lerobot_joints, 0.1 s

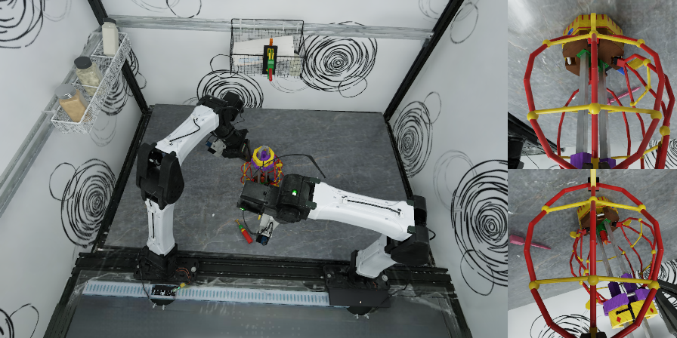R joints 77 88 89 -78 34 -88, 157 -23 251, 59 5 -81, 24 94 23, 5. L joints -26 114 107 -75 28 -104, 334 60 185, -9 -48 -87, 98 -21 1, 4. Camera -197 24 930, 55 1 -84, 4 -100 1
{"right_j1.pos": 77.1, "right_j2.pos": 88.4, "right_j3.pos": 89.2, "right_j4.pos": -78.4, "right_j5.pos": 34.1, "right_j6.pos": -88.5, "right_grip.pos": 5, "left_j1.pos": -25.6, "left_j2.pos": 114.3, "left_j3.pos": 106.9, "left_j4.pos": -75.3, "left_j5.pos": 28.3, "left_j6.pos": -104.5, "left_grip.pos": 5}

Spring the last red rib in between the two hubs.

{"right_j1.pos": 77.1, "right_j2.pos": 88.4, "right_j3.pos": 89.2, "right_j4.pos": -78.4, "right_j5.pos": 34.1, "right_j6.pos": -88.5, "right_grip.pos": 0, "left_j1.pos": -25.6, "left_j2.pos": 114.8, "left_j3.pos": 107.5, "left_j4.pos": -75.8, "left_j5.pos": 27.4, "left_j6.pos": -104.5, "left_grip.pos": 0}
